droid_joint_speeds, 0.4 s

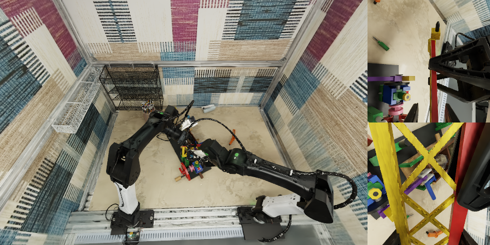R joints 57 76 61 -36 26 -44, 258 -55 199, 67 22 -71, 74 -7 67, 61. L joints -27 108 96 -67 58 20, 281 6 224, -30 -80 -51, -64 -23 73, 30. Camera -111 61 889, 62 -2 -78, -3 -100 0

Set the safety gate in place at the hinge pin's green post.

[0.00, 0.00, 0.00, 0.00, 0.00, 0.00, 0.78, -0.01, 0.00, 0.01, -0.01, -0.01, 0.01, 0.68]
